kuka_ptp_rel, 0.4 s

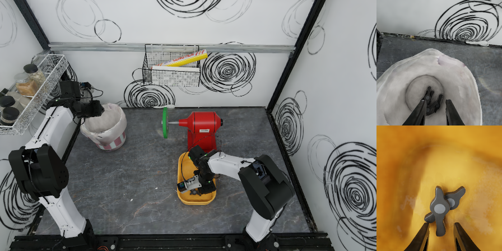R joints 35 98 53 -43 -8 -71, 219 -122 27, -5 13 -99, 96 29 -1, 32. L joints 8 109 101 -40 12 -1, 514 341 230, 68 -12 -73, 2 -98 18, 26. Camera -133 -55 883, 64 -1 -76, -1 -100 1

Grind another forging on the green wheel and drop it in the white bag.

R: GRIP(28.8)
L: PTP_REL {A1 -0.15, A2 -0.84, A3 -0.61, A4 -0.51, A5 2.60, A6 -0.21}
L: GRIP(27.4)
